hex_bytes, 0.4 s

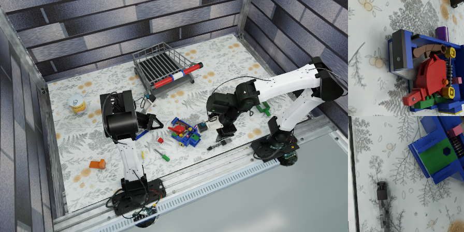R 163 863 546, -30 95 -1, -37 -11 92, 65. L -59 906 610, 80 59 11, 55 -65 -52, 0. Camera 955, 0 81 59, 100 0 0

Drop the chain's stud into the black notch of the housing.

7EE7E989A8357FD7FA4D18027FD7FC800800800FFF
